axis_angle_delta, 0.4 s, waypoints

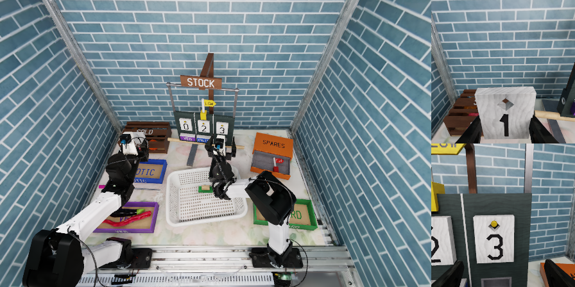R 421 -91 281, 95 -19 25, -20 -98 1, 88. L 398 273 290, 100 0 0, 0 -100 0, 51. Camera -126 -51 893, 64 -1 -76, -1 -100 1

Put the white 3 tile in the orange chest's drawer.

right position: 2.0 0.4 0.8; rotation: -0.06 -0.21 0.98 2.2; gripper: 8.7
left gripper: 1.0
